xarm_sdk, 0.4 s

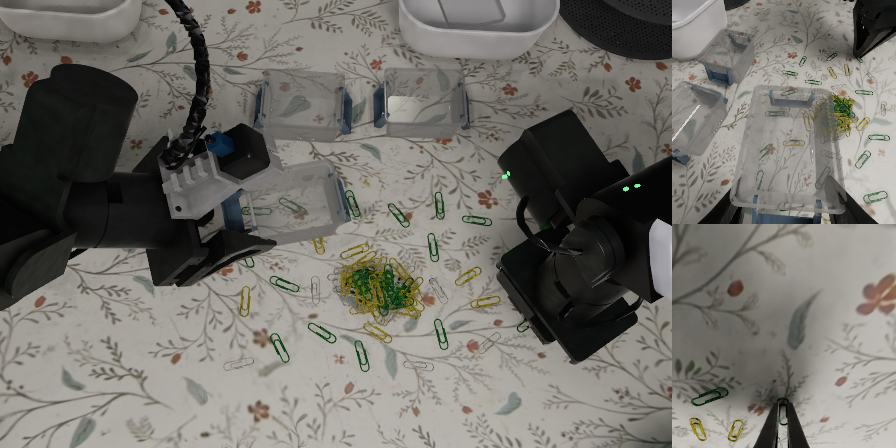R 179 -213 13, 0 1 -100, -84 -54 0, 6. L 251 40 74, 21 -78 -59, -96 -27 1, 56. Camera 3 3 704, 36 -5 -93, -1 -100 5
right.set_servo_cartesian([178.6, -212.6, 13.2, -179.9, 0.4, -57.1])
right.set_gripper_position(59)
left.set_servo_cartesian([250.7, 40.4, 73.9, 178.9, -53.8, -73.6])
left.set_gripper_position(509)

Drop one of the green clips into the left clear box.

right.set_servo_cartesian([191.0, -178.8, 125.7, -168.8, 9.7, -44.6])
right.set_gripper_position(0)
left.set_servo_cartesian([250.7, 40.4, 73.9, 179.0, -53.8, -73.7])
left.set_gripper_position(130)
